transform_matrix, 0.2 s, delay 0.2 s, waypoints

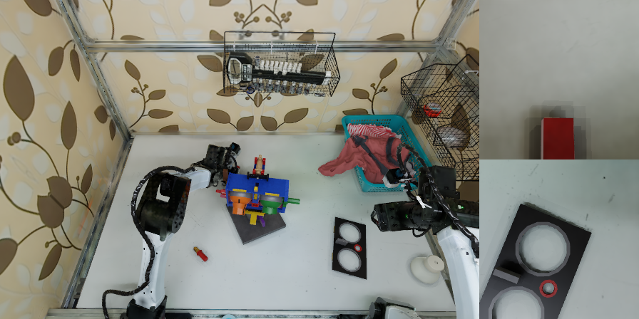R 237 -330 214, 46 6 -89, 12 -99 0, 73. L 530 98 15, 55 -40 -73, -54 -84 5, 36. Camera -120 54 893, 63 2 -78, 1 -100 -2
right matrix: 0.879 0.124 0.460 0.237 0.109 -0.992 0.058 -0.330 0.464 -0.001 -0.886 0.214; gripper: 0.073
left matrix: 0.634 -0.543 0.551 0.530 -0.373 -0.838 -0.398 0.098 0.678 0.047 -0.734 0.015; gripper: 0.036

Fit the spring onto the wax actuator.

right matrix: 0.881 0.122 0.457 0.236 0.110 -0.993 0.052 -0.329 0.460 0.005 -0.888 0.215; gripper: 0.072
left matrix: 0.610 -0.539 0.580 0.546 -0.350 -0.841 -0.413 0.090 0.710 0.049 -0.702 0.018; gripper: 0.037
